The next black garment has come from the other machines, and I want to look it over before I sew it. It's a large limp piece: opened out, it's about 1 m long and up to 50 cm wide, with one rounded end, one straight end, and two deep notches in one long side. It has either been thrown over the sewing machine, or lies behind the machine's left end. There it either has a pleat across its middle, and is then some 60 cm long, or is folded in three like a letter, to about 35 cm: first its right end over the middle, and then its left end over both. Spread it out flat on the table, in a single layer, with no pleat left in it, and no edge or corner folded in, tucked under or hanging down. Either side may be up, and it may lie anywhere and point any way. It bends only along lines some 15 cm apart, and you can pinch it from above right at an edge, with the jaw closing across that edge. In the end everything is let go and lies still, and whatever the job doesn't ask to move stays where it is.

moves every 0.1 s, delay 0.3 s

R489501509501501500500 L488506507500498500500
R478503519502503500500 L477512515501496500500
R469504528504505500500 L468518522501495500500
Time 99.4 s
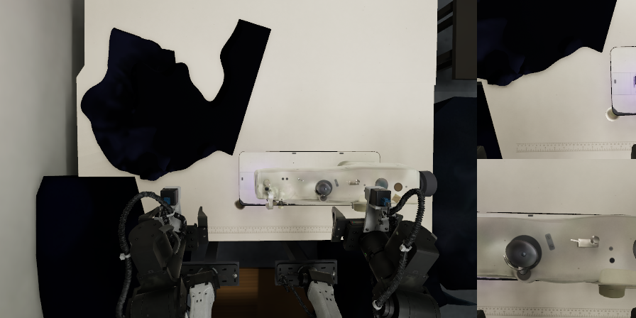C592 R572670219498588547600501502094 L469670218501588548600499500094

R479504526504507500500 L474516521502497500500
R482502527504510499500 L475514524503498500500
R481500529505511499500 L474513525505499500500
R473500533506510499500 L468515528505498499500
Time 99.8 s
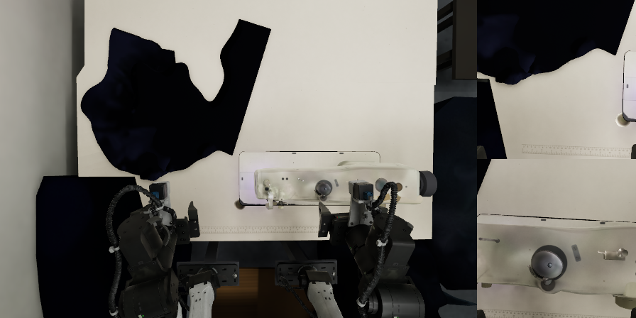C592 R561672224496588548600502505094 L460675222497589546600500507094

R481497529507510499500 L476513524504499499500
R482493530509511499500 L476513525504499499500
R481490532510511500500 L475513526505499499500
R473489536510510500500 L469516528505497499500
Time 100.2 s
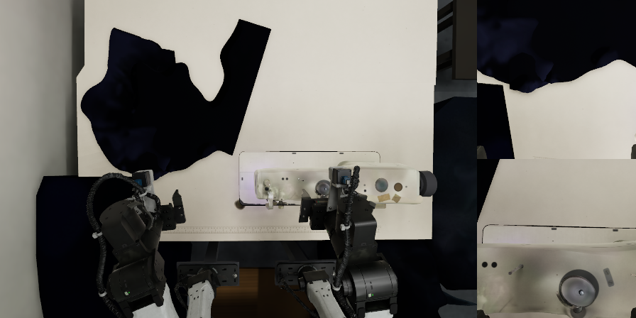C592 R553676230499588547600500501094 L451680227493588547599501512094

R479490531509509500500 L475514524504498498500
R479490531509509500500 L475514524504498498500
R479490531510510500500 L473514525504498499500
R472490535511510500500 L468515528505497499500
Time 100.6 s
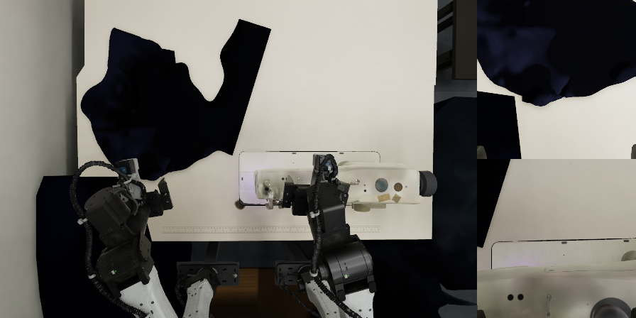C592 R544677238503587550600499496094 L442685233491588547598501517094

R478491529509509500500 L474511524505498499500
R479493529509509500500 L472508526506498500500
R478493531509510500500 L470505528507498500500
R472494534510509500500 L465506531507497500500
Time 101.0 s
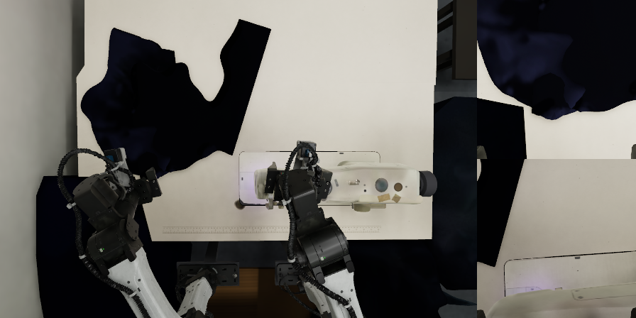C592 R535678245506585553600499492094 L433692239489588546598500522094

R477495529509508500500 L470504527507498500500
R479500527508509500500 L471504526507497501500
R479501528509510500500 L469504527507497501500
R474504532510510500500 L463506531508496501500
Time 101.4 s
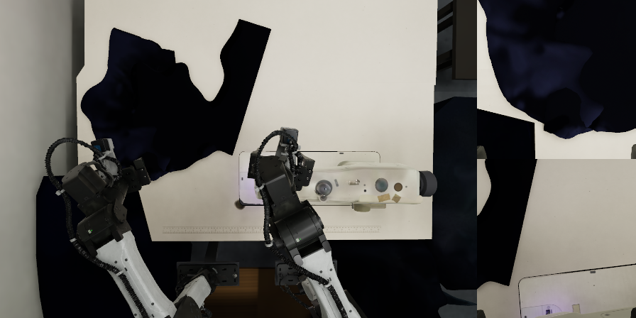C592 R526680253508582556599499487094 L424698245487588546596501527094

R478504526509508499500 L468505526507496500500
R480510524507508500491 L469508525506495500500
R482512524507508500491 L469508526506494500500
R479515527506507501495 L463510530507493500500
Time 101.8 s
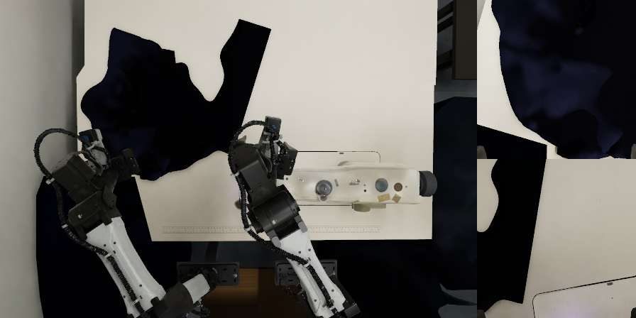C592 R518684260512581558598498482094 L415703251484587547595501530094

R482513523506506501500 L468509523506493500500
R483518520504505501486 L467513521505493500488
R485521518504505501486 L467515521505493500488
R484527519503505501493 L462517525506493501494
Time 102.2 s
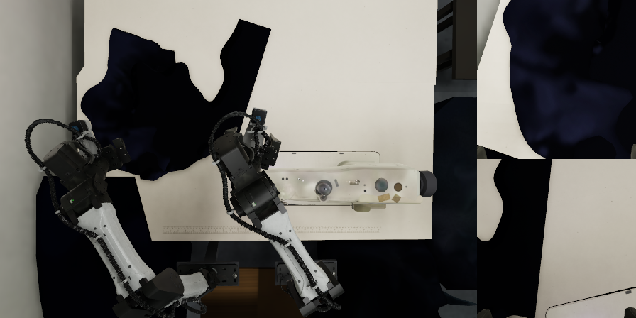C592 R512692265514580558598498479085 L407708257482586548594501534094

R486522517503504501500 L468515520505494501500
R488527515502504501488 L470519517504495501477
R489530513502504501488 L470521518504495501477
R488537513502504501494 L467525521505495502489
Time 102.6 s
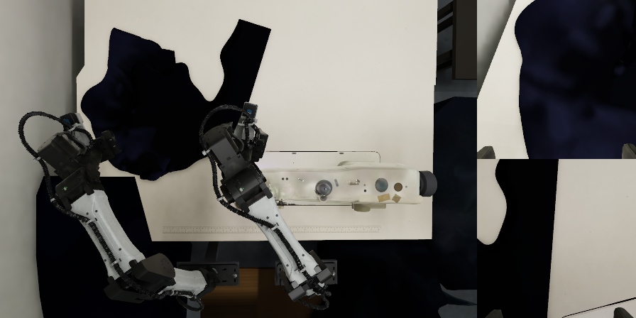C592 R509701269515581557597498476072 L399716262480585548592500538083

R490536509500503500500 L471522516504495501500
R490541509500503500488 L473525514504494501476
R489542509500503500488 L472525515504494502476
R489544509500503501494 L470527517505494502488
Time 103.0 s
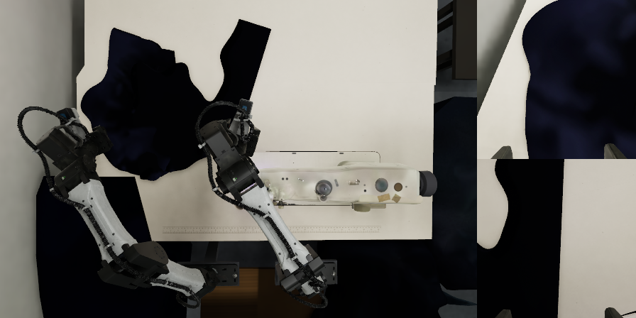C592 R506709272515581556597499475060 L393725266479585548592499540060

R489539508 L473523514505495502500
R491536506499502500488 L479514509504496501500
R491530506500502501488 L484502506504496502500
R491528505500502501494 L486494506504497502500
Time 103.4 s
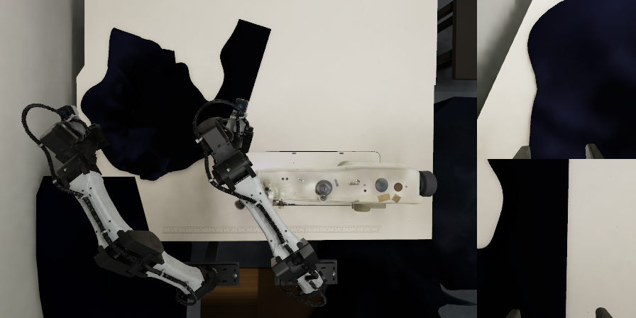C592 R504721273516582554596499473049 L389735270478585548590499543036

R492526503 L488494506504497502500
R492525502 L489495505504497501500
R493523501 L490497503503497501500
R494522501499501500500 L491498502502498501500
